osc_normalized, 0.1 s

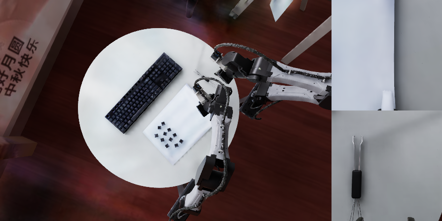R 238 -280 87, 46 -2 -89, -5 -100 0, 38. L 219 -123 22, 38 -11 -92, -29 -96 0, 8. Camera 272 103 1031, 6 -9 -99, -81 -58 0

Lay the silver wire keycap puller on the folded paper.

[0.000, 0.000, 0.000, 0.000, 0.000, 0.000, 0.19, 0.002, 0.016, 0.054, -0.026, -0.011, 0.000, 1.00]
